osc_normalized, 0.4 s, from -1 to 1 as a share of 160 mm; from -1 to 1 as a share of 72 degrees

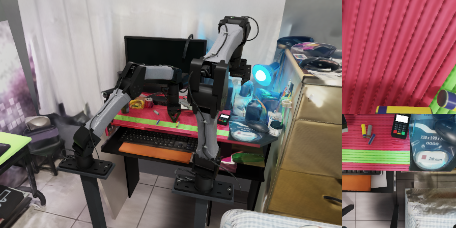R 276 -272 316, 46 1 -89, 1 -100 -1, 92. L 442 -17 25, 5 -2 -100, -94 -34 -4, 57. Camera -626 -267 669, 84 21 -50, 24 -97 0

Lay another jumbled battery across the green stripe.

[0.000, 0.000, 0.000, 0.000, 0.000, 0.000, -1.00, 0.001, 0.006, -0.027, 0.000, 0.002, 0.001, -0.23]
